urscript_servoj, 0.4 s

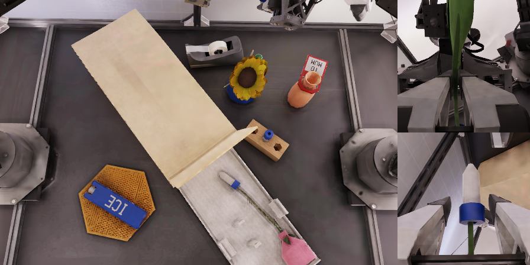R joints -35 -8 1 -7 64 151, 259 -125 324, 40 38 -83, -92 16 -36, 36. L joints 34 14 -21 -67 44 92, 217 -96 435, -12 -98 -17, -90 17 -39, 4. Camera -148 -5 773, 30 0 -95, 1 -100 1
servoj([-0.6189, -0.1370, 0.0239, -0.1288, 1.1211, 2.6372]) # right
rq_move(105) # right
servoj([0.5971, 0.2372, -0.3585, -1.1686, 0.7641, 1.5984]) # left
rq_move(240) # left

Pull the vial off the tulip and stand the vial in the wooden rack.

servoj([-0.6188, -0.1424, 0.0326, -0.1363, 1.1156, 2.6368]) # right
rq_move(106) # right
servoj([0.5929, 0.2336, -0.3594, -1.1697, 0.7598, 1.5921]) # left
rq_move(255) # left
